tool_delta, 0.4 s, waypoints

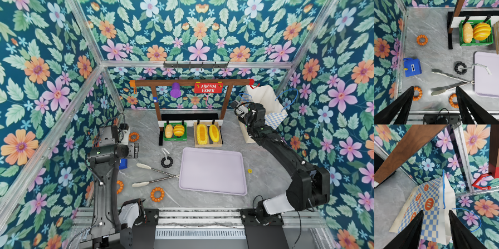R 337 599 597, 19 31 93, 51 -84 18, 49. L -266 645 367, 0 83 56, 100 0 0, 74. Camera 901, 1 78 63, 100 -1 0

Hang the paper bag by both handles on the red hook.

R521516490497513502501 L499501500500500500500
